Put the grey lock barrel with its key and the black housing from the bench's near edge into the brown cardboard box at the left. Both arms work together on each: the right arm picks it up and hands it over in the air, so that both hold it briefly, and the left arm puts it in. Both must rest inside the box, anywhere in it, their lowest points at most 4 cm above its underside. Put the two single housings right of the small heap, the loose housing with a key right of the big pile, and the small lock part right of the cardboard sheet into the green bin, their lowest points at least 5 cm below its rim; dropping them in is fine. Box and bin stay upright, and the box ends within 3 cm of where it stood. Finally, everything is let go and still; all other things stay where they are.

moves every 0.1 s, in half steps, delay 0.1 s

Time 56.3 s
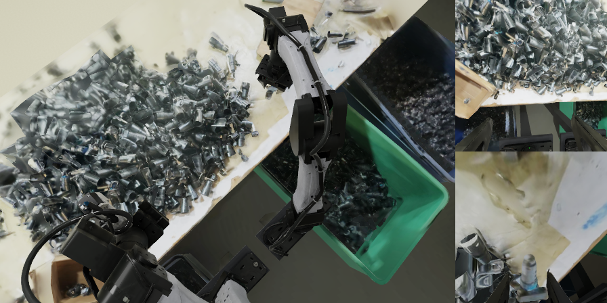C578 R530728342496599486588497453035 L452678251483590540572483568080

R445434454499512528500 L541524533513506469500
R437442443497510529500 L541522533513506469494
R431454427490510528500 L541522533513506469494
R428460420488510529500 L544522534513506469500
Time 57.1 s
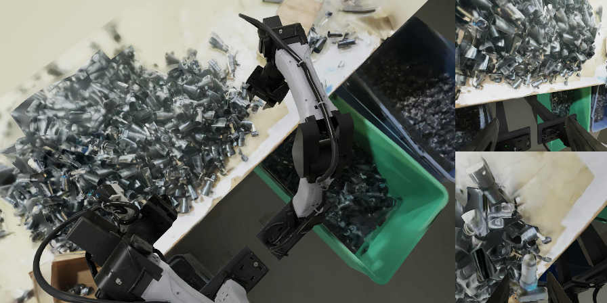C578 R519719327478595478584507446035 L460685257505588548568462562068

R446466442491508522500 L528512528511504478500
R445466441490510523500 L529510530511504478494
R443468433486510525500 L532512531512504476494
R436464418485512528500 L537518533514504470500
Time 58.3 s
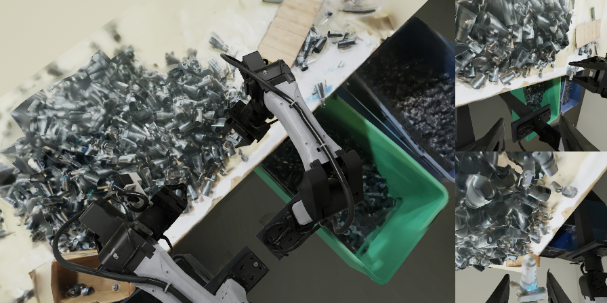C578 R500711299454582466575515436035 L471693266532577556557438553057

R430468426482512527500 L525520541509502478494
R429474435482512527500 L522520543508500480494
R441480447481510521500 L519514537507500483500
R450490463483508515500 L516512532503500485500
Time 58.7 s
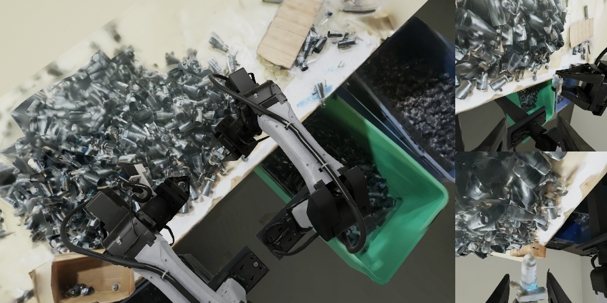C578 R489709289445575464571519432035 L473698272538572558554432550051

R454496476487506514500 L514510531503500487500
R459498481489504510500 L511512530503500489500
R466500482488504508500 L510510524502498490500
R469502484490502507500 L511508521502498490500
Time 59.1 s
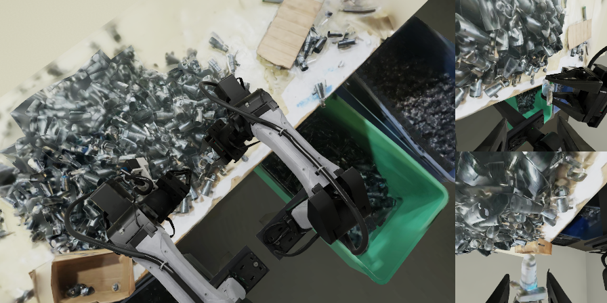C578 R484710288442574464569520430035 L473700275539572558553431550051

R478502484489502505500 L512504514502500490500
R478504484489500505500 L511506512500500491500
R477504487490500507500 L511506512501500493500
R475506486492498506500 L510506515503500492500
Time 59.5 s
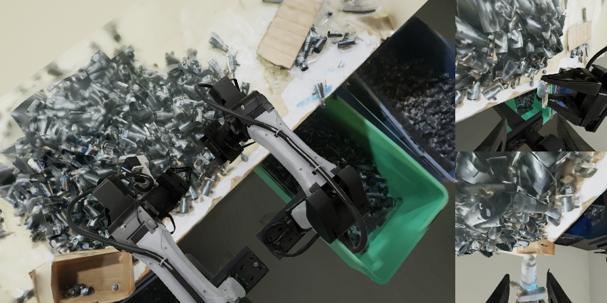C578 R482711288442573465568520429035 L473701277539571558552431550051

R477506485492498506500 L510506515501500493500
R481502485492498506500 L509504513501502493500
R486500485492500506500 L510502511501502493500
R488498486492500506500 L506500508502500495500
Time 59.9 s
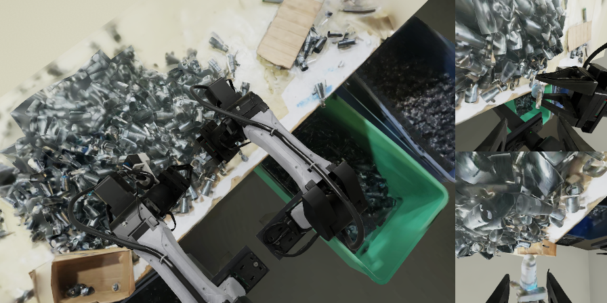C578 R480712288442573464568519429035 L474702278539571558551431550051

R490498485492498506500 L508498507502500495500
R490496485493498508500 L508498507502500495500
R490496485495498507500 L508498507502502495500
R490496485495498507500 L508498507502502495500
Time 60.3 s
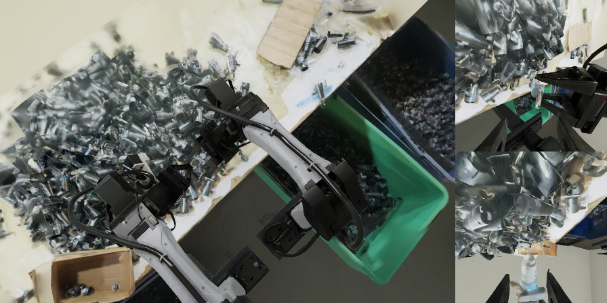C578 R479712288442573464567519429035 L474702278539571558551430551051

R490494485495498507500 L508498507504502495500
R490494485495498507500 L508498507
R490494485495496507500 L508498507
R490494485495496507500 L508498507502502495500
